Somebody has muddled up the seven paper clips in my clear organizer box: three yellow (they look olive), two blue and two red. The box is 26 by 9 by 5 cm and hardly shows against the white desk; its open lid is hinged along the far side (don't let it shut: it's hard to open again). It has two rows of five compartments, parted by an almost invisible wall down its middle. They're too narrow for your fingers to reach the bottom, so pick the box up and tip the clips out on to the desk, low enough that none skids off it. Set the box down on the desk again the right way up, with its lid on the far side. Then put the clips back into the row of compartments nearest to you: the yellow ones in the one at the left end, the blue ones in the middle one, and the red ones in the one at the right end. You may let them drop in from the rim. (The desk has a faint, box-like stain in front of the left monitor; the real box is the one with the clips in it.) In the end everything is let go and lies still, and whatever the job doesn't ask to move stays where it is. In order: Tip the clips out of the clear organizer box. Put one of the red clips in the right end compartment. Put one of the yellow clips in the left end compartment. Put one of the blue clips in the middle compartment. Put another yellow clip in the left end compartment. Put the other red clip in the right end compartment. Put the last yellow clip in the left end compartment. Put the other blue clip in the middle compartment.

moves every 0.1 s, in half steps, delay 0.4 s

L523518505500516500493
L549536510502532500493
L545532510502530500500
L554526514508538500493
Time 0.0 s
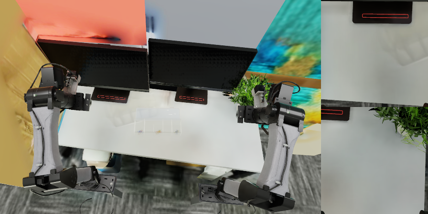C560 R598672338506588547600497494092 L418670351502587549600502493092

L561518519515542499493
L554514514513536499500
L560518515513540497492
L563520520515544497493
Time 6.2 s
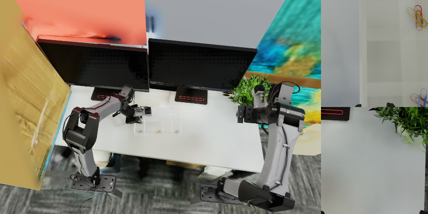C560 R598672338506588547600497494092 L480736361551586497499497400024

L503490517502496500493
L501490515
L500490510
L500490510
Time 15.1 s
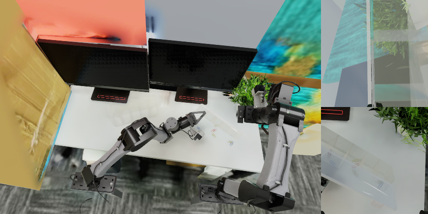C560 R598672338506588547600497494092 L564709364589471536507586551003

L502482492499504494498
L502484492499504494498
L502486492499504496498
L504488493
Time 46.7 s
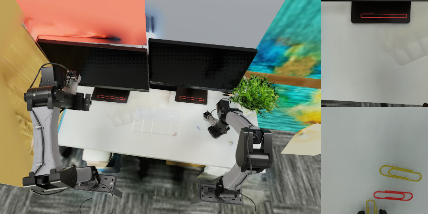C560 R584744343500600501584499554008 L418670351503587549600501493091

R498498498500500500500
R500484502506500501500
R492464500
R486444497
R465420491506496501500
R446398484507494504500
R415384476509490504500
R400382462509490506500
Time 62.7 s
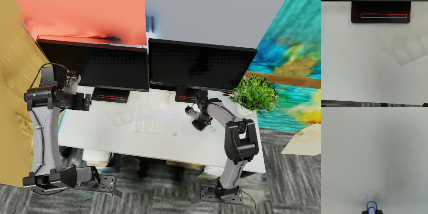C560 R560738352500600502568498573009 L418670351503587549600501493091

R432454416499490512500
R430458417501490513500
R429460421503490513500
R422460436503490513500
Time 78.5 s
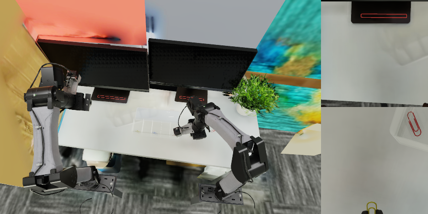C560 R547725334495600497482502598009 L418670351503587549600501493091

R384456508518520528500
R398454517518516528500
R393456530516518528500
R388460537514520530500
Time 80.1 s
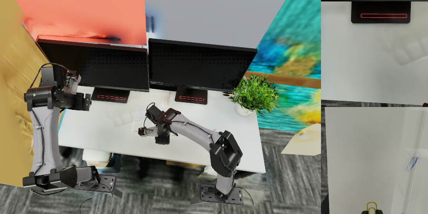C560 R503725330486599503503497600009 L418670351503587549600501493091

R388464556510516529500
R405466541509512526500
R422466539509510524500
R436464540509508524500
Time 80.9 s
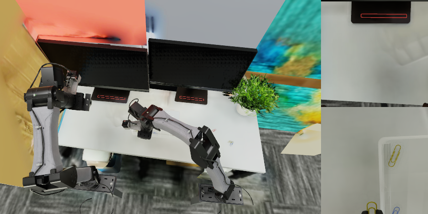C560 R483728339480598507513495599009 L418670351503587549600501493091

R457458538507506524500
R458458536508506522500
R458458534506506522500
R458460532506506522500
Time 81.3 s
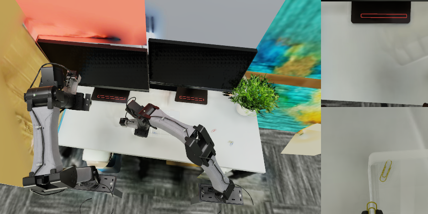C560 R480731342479597508514495599009 L418670351503587549600501493091

R464460525504504521500
R470460518504504519500
R470460516504504519500
R470460516504504519500
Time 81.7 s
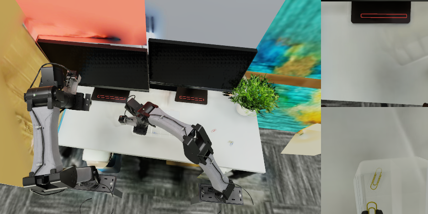C560 R478731346477597510515494599009 L418670351503587549600501493091

R470460516504504519500
R470460516504504519500
R474464515504502517500
R481472510503502513500
R486480507504500509500
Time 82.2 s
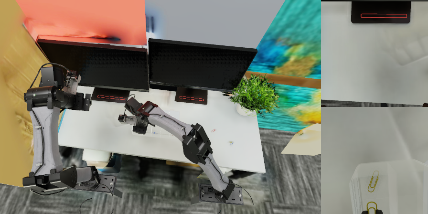C560 R477731346476597509516494599009 L418670351503587549600501493091

R486480507505500507500
R488482508505500507500
R491484506505500505500
R495492503
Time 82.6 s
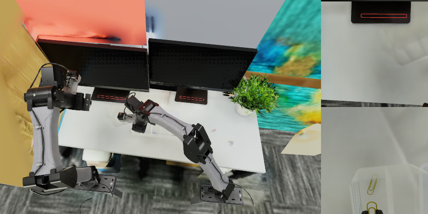C560 R476729347473596509517496598009 L418670351503587549600501493091

R498494500
R500494500
R500494500
R500496498
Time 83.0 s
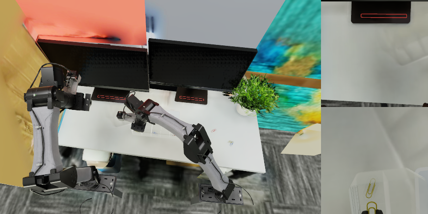C560 R474727348471595510518495598009 L418670351503587549600501493091

R502496498
R502496498
R502496498
R502496498
R502496498
R504496501
R502508498498500498500
R503520497497500495500
R501522496
R503526497
R504524499497500495509
R504524499497500495509
R502522498497500495507
R502522498
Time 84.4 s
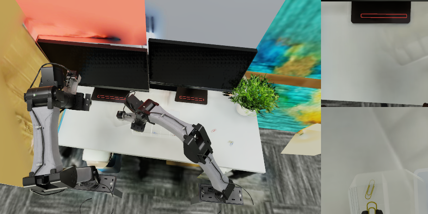C560 R474727348470595511518495598009 L418670351503587549600501493091

R502522498
R502522498
R502504498500500498500
R502484498502500500500
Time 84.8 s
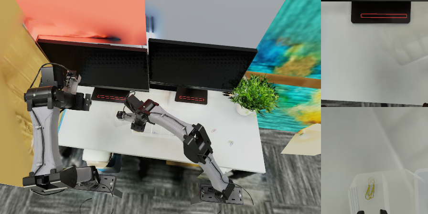C560 R474727348470595511518495598017 L418670351503587549600501493091

R518468500
R533452501502498498500
R561450501503494497500
R588450498501490494500
R588454500501490494500
R587464502501486494500
R587476494502484492500
R597486488500480490500
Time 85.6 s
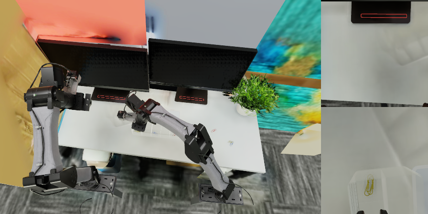C560 R479725348471595510517494598017 L418670351503587549600501493091

R573482491499484494500
R572476497501484496500
R577478494501482496500
R592482489499480494500
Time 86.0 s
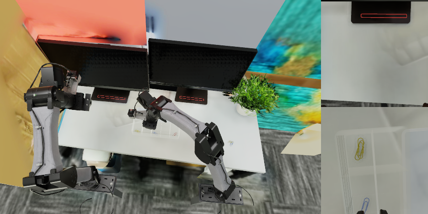C560 R495724349476597509513494599017 L418670351503587549600501493091

R573478493500484498500
R571478493500484498505
R576482490501482496505
R588486488499480494500
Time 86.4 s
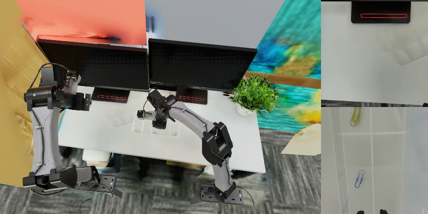C560 R505724350479597508509494599017 L418670351503587549600501493091

R570482490501482496500
R571482493501482496500
R576484490499480496500
R591488487497480493500
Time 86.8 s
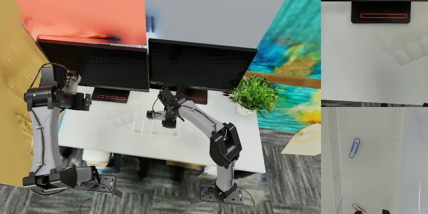C560 R519723351482598507505493600021 L418670351503587549600501493091

R576486488499484496500
R576486481497482493500
R578488478498480491500
R592490479496480491500
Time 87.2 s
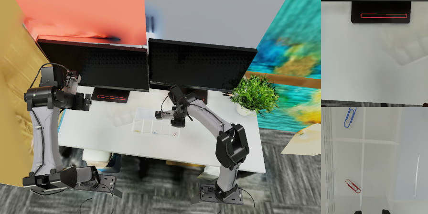C560 R530723353483598508500492600021 L418670351503587549600501493091

R580490478496484491500
R582490479494482489500
R583492475494480489500
R596494471492478488500
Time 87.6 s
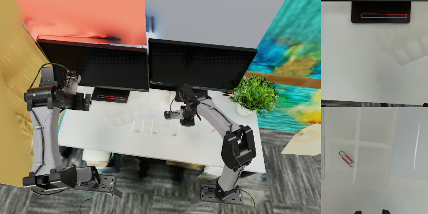C560 R539723353484598508495491600021 L418670351503587549600501493091

R582492470492482488500
R580496470492482488505
R580502470492480488505
R591510468490480488500
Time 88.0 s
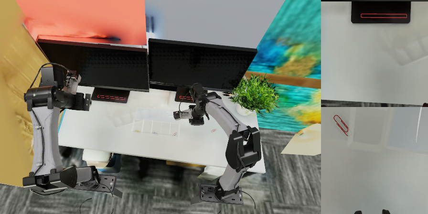C560 R553723355487599508491491599021 L418670351503587549600501493091

R577504474492484490500
R571514476494482489500
R566526477494480489500
R570538478496478489500
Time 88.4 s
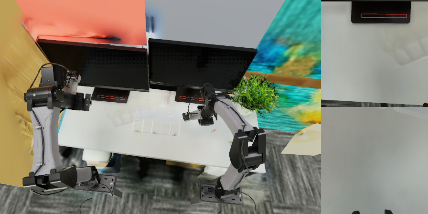C560 R565725355491599506486493599025 L418670351503587549600501493091

R562530489498482491500
R548530494500484492500
R531532496499484494500
R526540491497486495500
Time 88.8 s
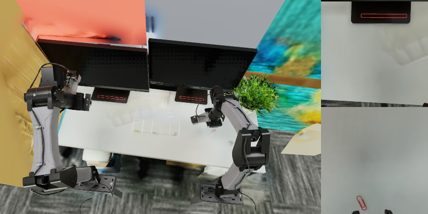C560 R574730353494600503481496598025 L418670351503587549600501493091

R524540491495490495500
R522538490495492495500
R519534490493492494500
R517532487493492496500
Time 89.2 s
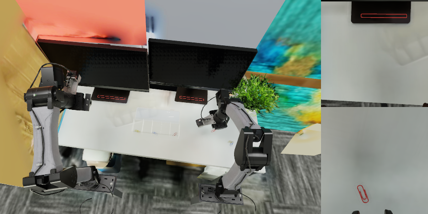C560 R580733353497600505477494597025 L418670351503587549600501493091

R517530487493494496500
R518532483491494496500
R518532483491494496500
R514528483490494498500
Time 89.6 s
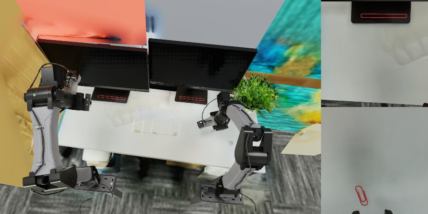C560 R582737354498600507475493596025 L418670351503587549600501493091

R512522482490494498500
R508518481490494498500
R506516481490496498500
R506516481490496498500
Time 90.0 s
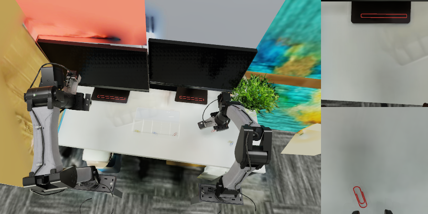C560 R584739354499600507474493596025 L418670351503587549600501493091

R507516479490496498500
R506514481490496498500
R505510487492498498500
R502504490
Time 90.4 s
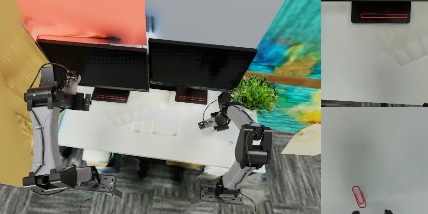C560 R584739354499600507473493596025 L418670351503587549600501493091

R500500492
R499498494
R499498494
R499498494
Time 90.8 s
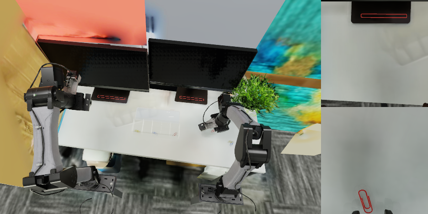C560 R585741353500600504472496596025 L418670351503587549600501493091

R499498494
R499498496
hold
hold
hold
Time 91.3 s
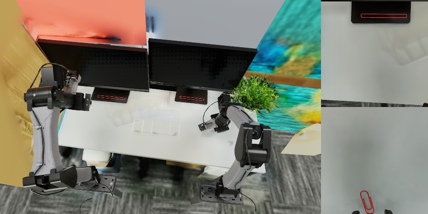C560 R585741352500600503472497596025 L418670351503587549600501493091

hold
hold
hold
hold
